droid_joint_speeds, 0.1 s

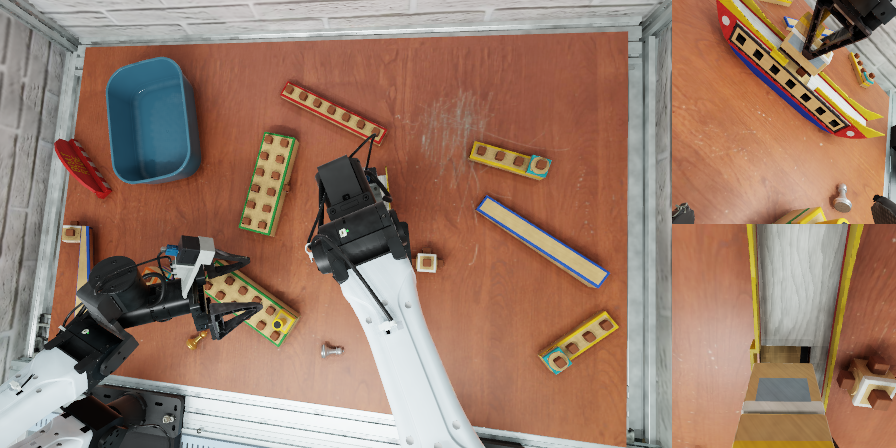R joints 26 112 89 -68 0 17, 331 -144 96, -1 1 -100, 15 -99 -1, 31. L joints -23 85 28 21 43 -11, 264 60 112, 27 -86 -43, -67 -49 56, 93. Camera 318 -181 696, 9 17 -98, 7 -98 -17

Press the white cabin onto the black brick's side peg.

[0.01, -0.01, -0.01, 0.00, 0.00, 0.01, 1.00, 0.00, 0.00, 0.00, 0.00, 0.00, 0.00, 0.01]
